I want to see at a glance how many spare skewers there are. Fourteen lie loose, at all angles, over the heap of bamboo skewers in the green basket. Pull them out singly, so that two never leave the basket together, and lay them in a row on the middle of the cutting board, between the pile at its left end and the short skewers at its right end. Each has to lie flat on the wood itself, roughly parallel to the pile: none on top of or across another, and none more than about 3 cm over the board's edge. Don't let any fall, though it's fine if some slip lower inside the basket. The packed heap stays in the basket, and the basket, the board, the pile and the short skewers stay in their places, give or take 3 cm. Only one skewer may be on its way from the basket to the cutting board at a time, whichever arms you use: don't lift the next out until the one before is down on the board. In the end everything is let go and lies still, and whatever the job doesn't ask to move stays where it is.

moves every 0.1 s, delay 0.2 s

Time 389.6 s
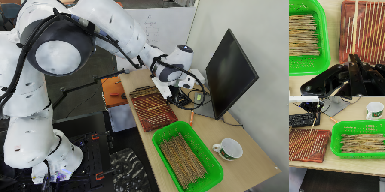C548 R544657381497600499461500592003e455536326

R491523538502502498497
R489525543502502498497
R493521536
R493522538
R493523540502501498497
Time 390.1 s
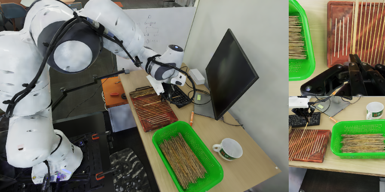C548 R538663391497600499461500592003e457538330

R491525545502502498497
R494522538502502498497
R493523540502502498497
R493524542502502498497
R491526546502502498497
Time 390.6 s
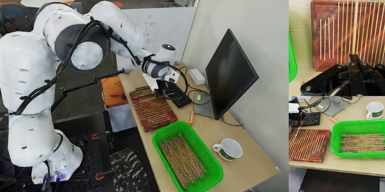C548 R533669403498600498461500592003e459541335

R493522538
R492524540
R492526541
R491528545502501499497
R493524537
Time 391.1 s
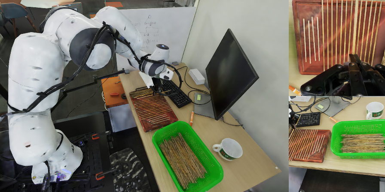C548 R527676415498600498461501592003e461546342

R493528538502502499497
R493531539502502498497
R492535542503502498497
R494530535503502498497
R495535533502502499497
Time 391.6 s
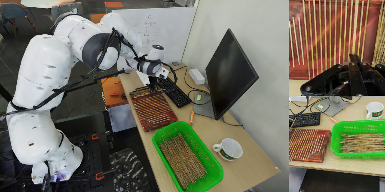C548 R523682425498600498461501592003e463551348

R496539531502502499497
R497542531502502498497
R499537527502502498497
R501536522502502498497
R503533517502502498497
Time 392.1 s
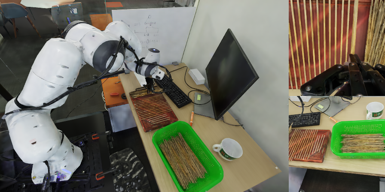C548 R519694435497600498461501592003e465560356

R504530514503502498497
R504527512503501498497
R503524511502501498497
R502521511502501498497
R502518511502501497497
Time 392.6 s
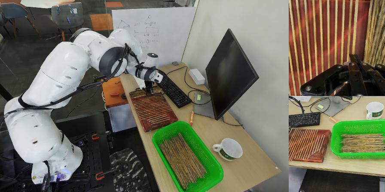C548 R518703438497600498461501592003e467567360

R502517511502502497497
R502517511502502498497
R502517510502502498497
R502515510503502498497
R502512509503502498497
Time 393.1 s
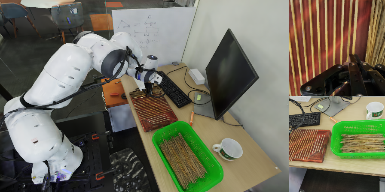C548 R518707438497600498461501592003e467570361

R502510509502502498497
R502508508502502498497
R502507508502502498497
R501507508502502498497
R500507507
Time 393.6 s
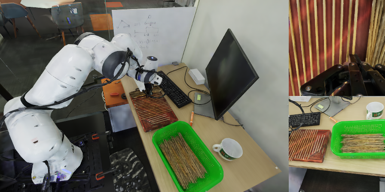C548 R518709439498600498461501592003e468571362

R500506505
R501503502
hold
R502499499
R501498499
